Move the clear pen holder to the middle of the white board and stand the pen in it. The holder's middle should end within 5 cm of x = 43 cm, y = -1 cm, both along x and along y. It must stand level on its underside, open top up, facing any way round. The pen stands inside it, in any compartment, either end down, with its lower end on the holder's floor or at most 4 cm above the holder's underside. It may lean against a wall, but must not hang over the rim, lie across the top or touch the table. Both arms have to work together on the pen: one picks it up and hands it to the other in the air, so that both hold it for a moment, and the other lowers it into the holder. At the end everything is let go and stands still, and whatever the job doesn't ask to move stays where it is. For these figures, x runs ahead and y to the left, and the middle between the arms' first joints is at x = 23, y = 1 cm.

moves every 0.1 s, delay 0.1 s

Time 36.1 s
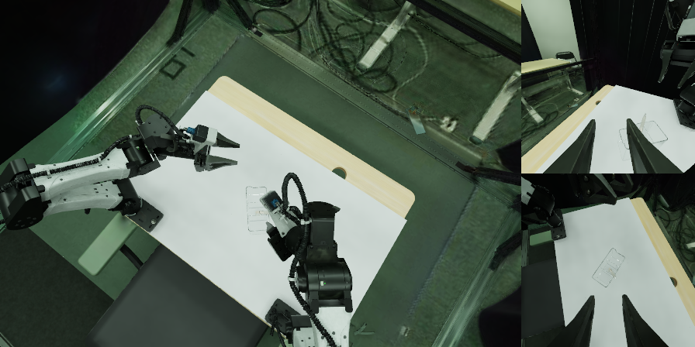C573 R508692282458575551579502561036 L487693322599509487487498401042

hold
hold
hold
hold
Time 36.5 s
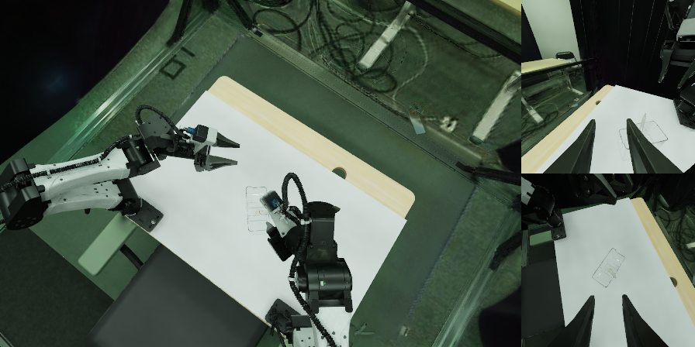C573 R508692282458575551579502561036 L487692322599509487487498401042

hold
hold
hold
hold
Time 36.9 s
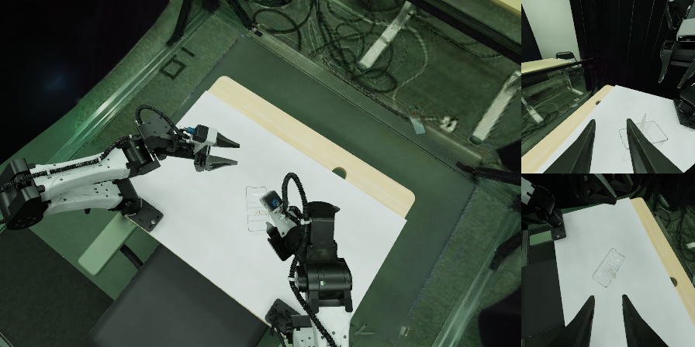C573 R508692282458575551579502561036 L487692322599509487487498401042

done
